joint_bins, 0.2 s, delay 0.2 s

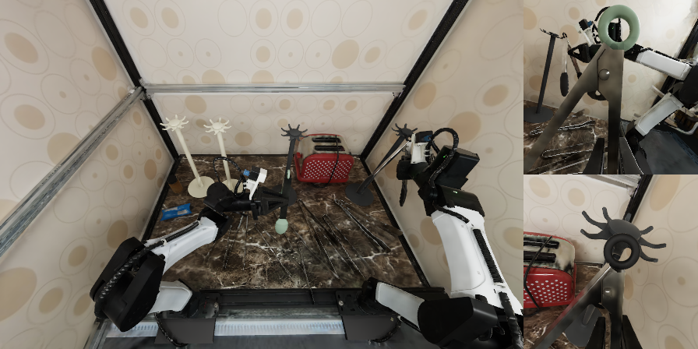R joints -21 69 70 -21 -3 -20, 374 -440 360, 90 -28 -34, -19 -94 28, 13. L joints -31 82 42 58 60 -35, 232 -6 329, -5 -99 16, -94 10 34, 11. Camera -54 65 795, 64 -2 -77, -1 -100 1

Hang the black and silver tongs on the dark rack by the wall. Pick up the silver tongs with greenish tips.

128 130 129 128 127 128 0 128 128 128 128 128 128 0
